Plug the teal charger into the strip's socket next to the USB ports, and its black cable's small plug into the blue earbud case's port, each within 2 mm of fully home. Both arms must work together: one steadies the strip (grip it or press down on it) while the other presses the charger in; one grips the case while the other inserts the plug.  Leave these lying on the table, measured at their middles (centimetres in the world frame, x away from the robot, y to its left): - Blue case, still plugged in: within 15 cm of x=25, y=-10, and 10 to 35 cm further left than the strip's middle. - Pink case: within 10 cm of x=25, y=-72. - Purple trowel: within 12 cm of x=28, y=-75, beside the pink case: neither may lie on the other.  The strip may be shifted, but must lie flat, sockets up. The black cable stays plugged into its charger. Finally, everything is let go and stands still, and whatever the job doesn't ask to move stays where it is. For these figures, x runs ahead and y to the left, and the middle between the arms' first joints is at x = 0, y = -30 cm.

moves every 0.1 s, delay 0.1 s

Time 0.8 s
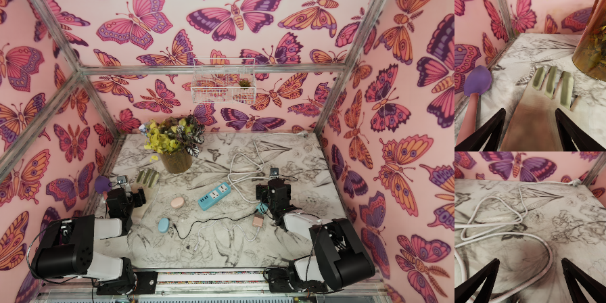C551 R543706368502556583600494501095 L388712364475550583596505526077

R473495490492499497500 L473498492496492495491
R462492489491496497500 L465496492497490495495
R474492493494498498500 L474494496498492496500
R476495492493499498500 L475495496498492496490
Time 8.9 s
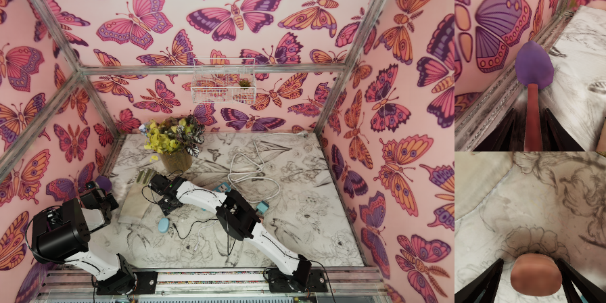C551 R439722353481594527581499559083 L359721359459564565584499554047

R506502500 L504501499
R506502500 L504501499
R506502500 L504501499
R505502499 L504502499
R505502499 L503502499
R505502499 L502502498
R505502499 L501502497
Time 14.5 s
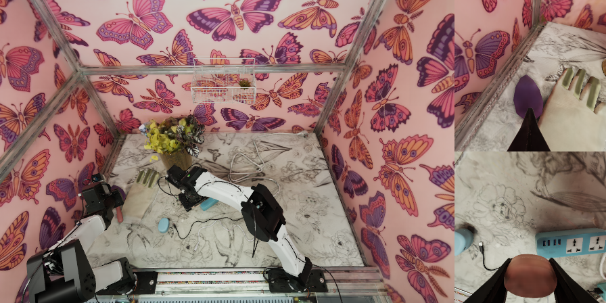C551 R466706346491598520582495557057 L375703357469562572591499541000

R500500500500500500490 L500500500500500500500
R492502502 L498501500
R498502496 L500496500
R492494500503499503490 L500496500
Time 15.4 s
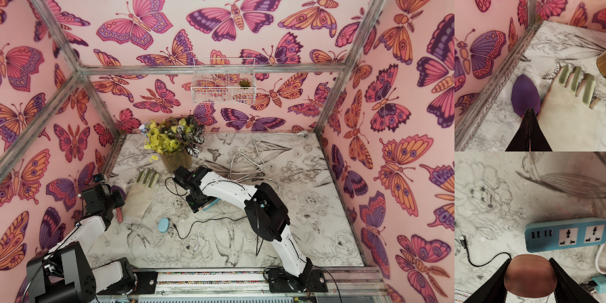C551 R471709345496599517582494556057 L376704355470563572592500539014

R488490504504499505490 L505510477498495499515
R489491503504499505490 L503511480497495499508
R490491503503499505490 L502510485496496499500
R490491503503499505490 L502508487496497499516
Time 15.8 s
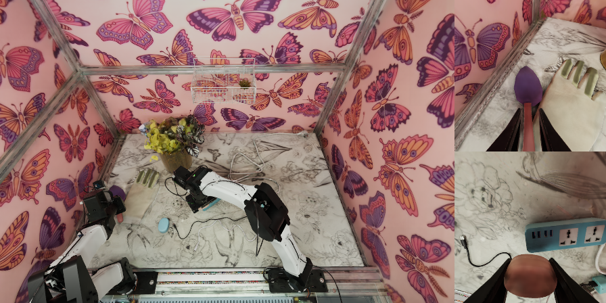C551 R471709345496598517582494557057 L377706349467563570590500543028

R491491503503499504490 L502507488497497498516
R491491502503499504490 L503508487497498498509
R491491503503500504490 L503509487497498498500
R490491503503500504490 L503509487497498499500
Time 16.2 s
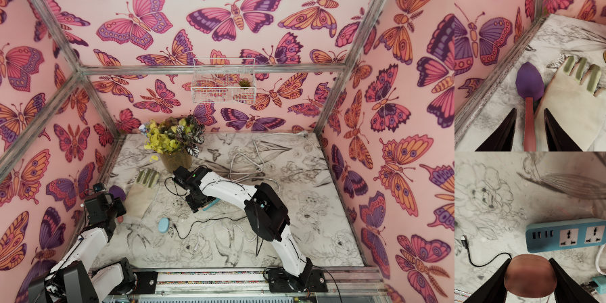C551 R471709345496598517582494557057 L378707347466564569590499545044

R490491503503499504490 L502509487497497499500
R490491503504499505490 L502507489497497499500
R489490504504499505490 L501505492497498499500
R490491503504499505490 L501504494497499499500
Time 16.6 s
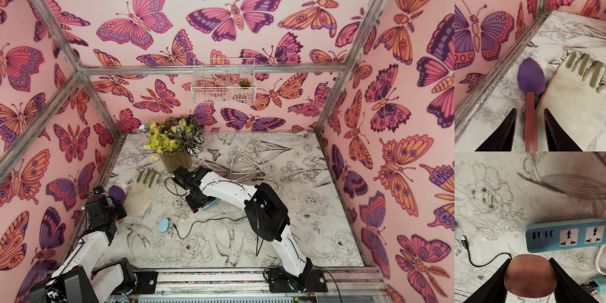C551 R471709345496598517582494557057 L378708345465565568589500546044

R491491503503499504490 L501504495
R491491503503499504490 L501503496
R492491502503499504490 L501503496
R491491503503500504490 L500502496
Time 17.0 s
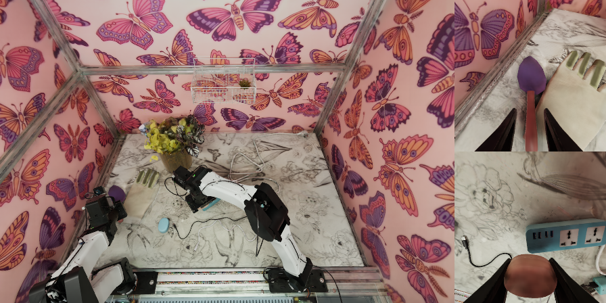C551 R471709346495598517582494557057 L378709344465566567589500546044

R491491503503500504490 L500502497
R491491503503499504490 L500502497
R491491503503499504490 L500502497
R490491503503499504490 L500502497
R490491503503499505490 L500502497
R490491503503500505490 L500502497
R490491503503499505490 L500501498
R491491503503499504490
R491491503503499504490
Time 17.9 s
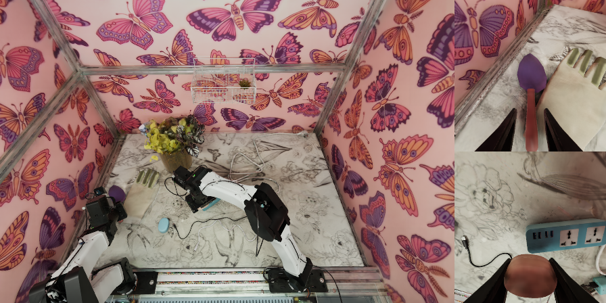C551 R471709346495598517582494557057 L379710344465567566589500546044

R491491503503500504490
R491491503503500504490
R491491503503499504490
R490491503503499504490
R490491503504499505490
R490491503504499505490
R491491503503499504490
R492491502503499504490
R492491502503499504490
R491491503503500504490
R492491503503500504490 L499507503501500500491
R491491503503499504490 L499513505501500500491
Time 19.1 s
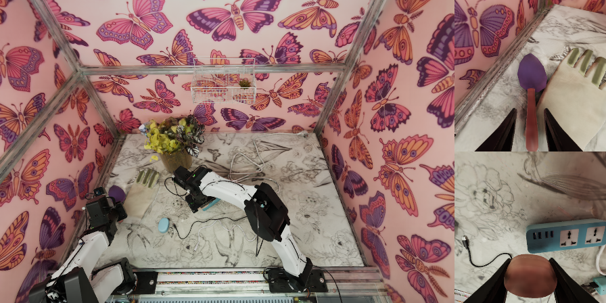C551 R471709346495598517582494557057 L379710344465567566588500547041

R491491503503499504490 L499517506501500500495
R491491503503499504490 L499517505
R491491503503500504490 L498510507
R491491503503500504490 L497507507503499501500
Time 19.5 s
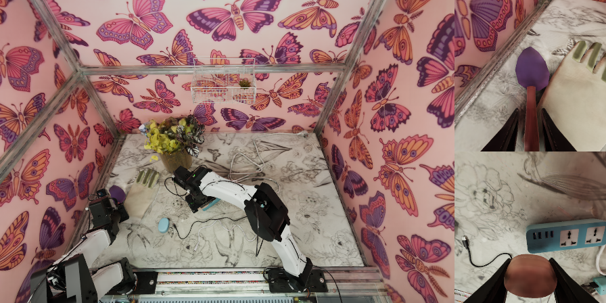C551 R471709346495598517582494557057 L378716344466569564588500547036

R491491503503499504490 L498506507503499501500
R491491503503499504490 L498507506
R491491503503499504490 L499508505
R491491503503500504490 L500507504
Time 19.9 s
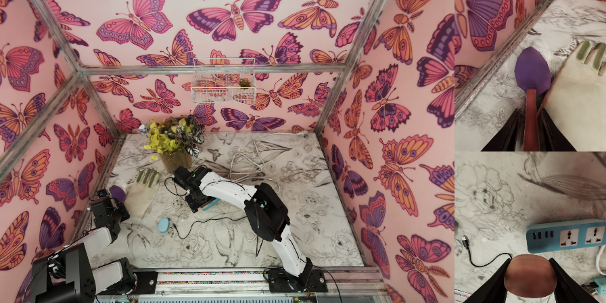C551 R471709346495598517582494557057 L378718345465568564588500548036

R491491503503500504490 L500504503
R491491503503500504490 L501501502
R492491503503500504490 L501501502
R492491503503500504490 L501502501
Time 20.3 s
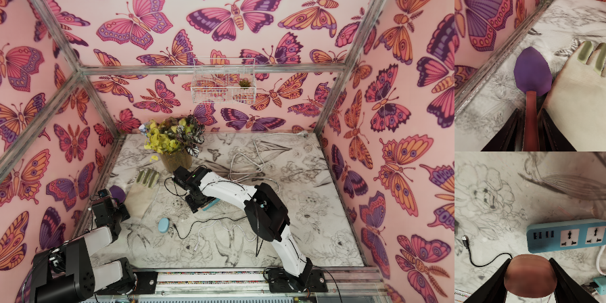C551 R471709345495598517582494557057 L377718346464567565588500548036

R492491503503500504490 L501503500
R493491503503500504490 L502503500
R493491503503500504490 L502503499
R493491503503500504490 L502504499
R493491503503500503490 L502504499
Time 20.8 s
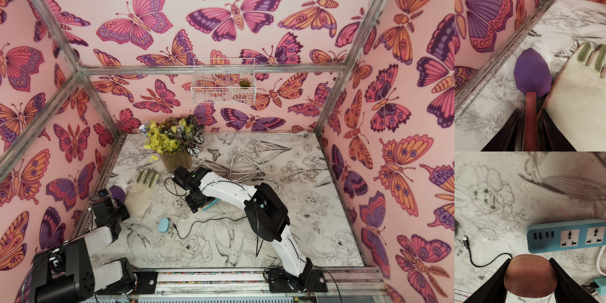C551 R470708346495598517582494557057 L377718346464567565588500548036

R494491502503500503490 L502504499
R494492502502500503490 L502504499
R495492503502500503490 L502503499
R495492503502500503490 L501503500
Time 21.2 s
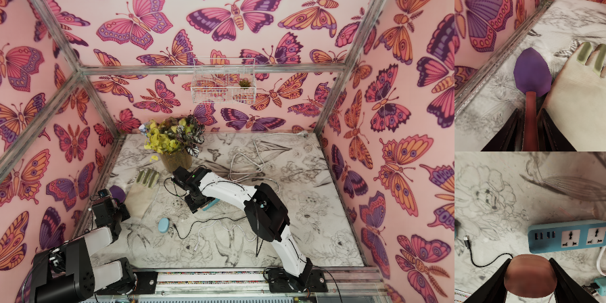C551 R470708345495598517582494557057 L377718346464567565588500548036

R495491503502500503490
R495492503502500503490
R495492503502500503490
R495492503502500503490
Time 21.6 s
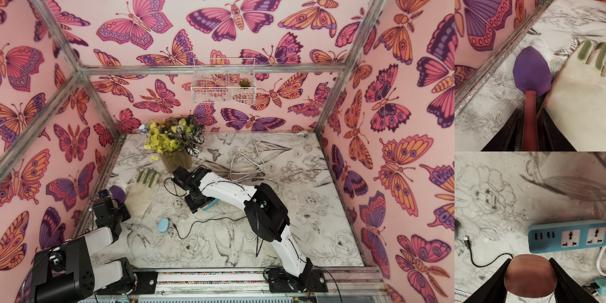C551 R470708345495598517582494557057 L378719346464567565588500548036

R495492503502500503490
R495492503502500503490
R495492503502500503490
R496492502502500502490
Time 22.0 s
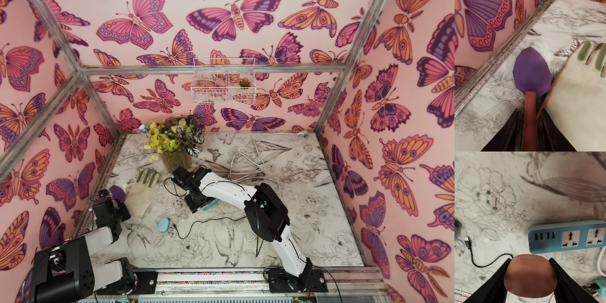C551 R470708346494598518582495557057 L377719346464567566588500548036

R497494502
R498496501
R498497501
R498497501
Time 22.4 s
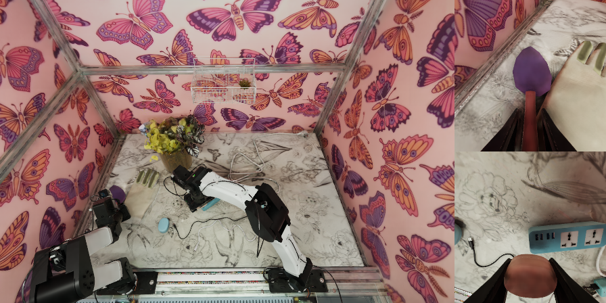C551 R469707346493598519582495557057 L378719346464567566588500548036

R498497501 L500502500
R499498501 L500504500
R499498500 L500503500500500500464
R499498500 L500502500500500500464
R499498501 L501501499500500500482
R499498501 L501501499500500500482
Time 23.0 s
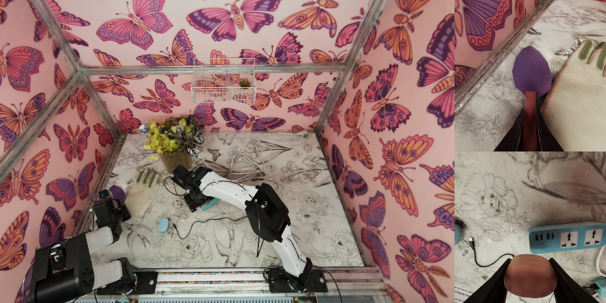C551 R469707346493598519582495557057 L377720347464566566588500548018

R499498501 L501501499500500500482
R499498500
R499498501
R499498501
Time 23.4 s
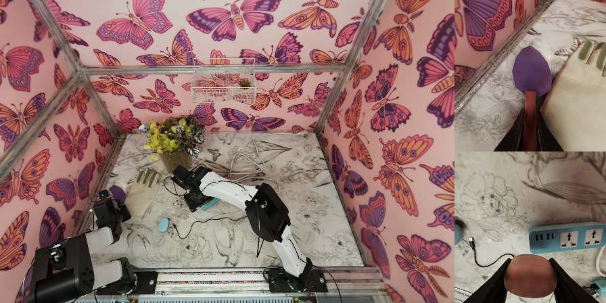C551 R469707346493598519582495557057 L378720346464566566588500548018

R499498501
R499498501
R499498500
R499498501
R499498501
R499498501
R499498500
R499498501
R499498501
R499498501
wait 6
R517486499 L503480500499501500490
R533471497501500501490 L507459500499502500490
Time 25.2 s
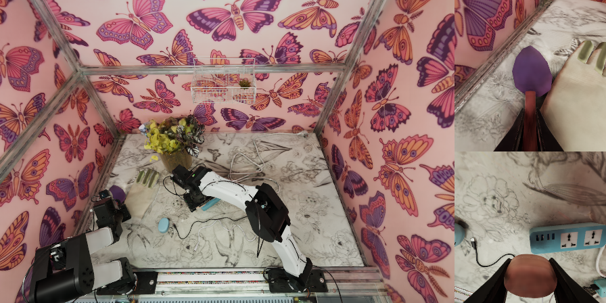C551 R468706346492598519582496557057 L378720346464566566588500548018

R547471496502500502490 L509452501500505500490
R554479496501500502490 L508454505501506501490
R551494497500500501490 L510471500498507500490
R546507497500499500490 L514484499496511499490
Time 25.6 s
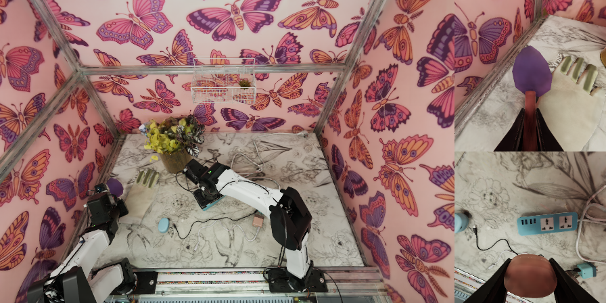C551 R481694345488596524583497556057 L380706347466564569590499545018

R543511496500498501490 L515483502499514500490
R543509496501497503490 L516479507502516502490
R529506499501497504490 L511479509503513502490
R527505499501497504490 L511478510504514503490
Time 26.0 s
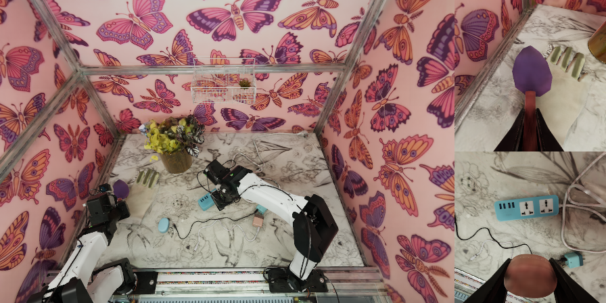C551 R499694343487596526584496554057 L386706345477569569594499533018

R529508499501497504490 L512478511505516503490
R538512495500497503490 L515476511506518503490
R530510496499498502490 L511476512507514503490
R527508497500497502490 L511476512507515503490
